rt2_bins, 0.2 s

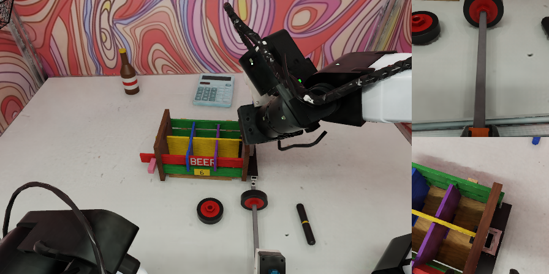R 276 -119 145, 64 17 -75, 25 -97 -1, 39. L 25 -105 32, 87 -7 -49, -8 -100 -1, 14. Camera -127 -34 495, 74 2 -68, 0 -100 -3

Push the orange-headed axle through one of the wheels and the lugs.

0 139 135 125 126 131 104 149 128 128 128 128 128 128 255
